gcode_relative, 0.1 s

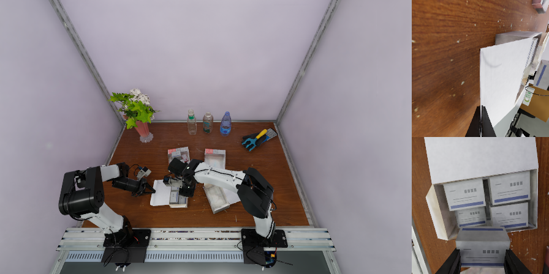R 192 52 95, 4 21 -98, 99 -13 1, 48. L 206 231 48, -1 -77 -64, 1 -64 77, 1. Camera -120 -47 889, 64 0 -77, 0 -100 0

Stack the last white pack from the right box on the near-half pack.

T1 G91 G1 X-2.3 Y2.2 Z-1.9 A0.0 B0.0 C0.9 S27.8
T2 G91 G1 X0.0 Y0.0 Z0.0 A0.0 B0.0 C0.0 S0.0
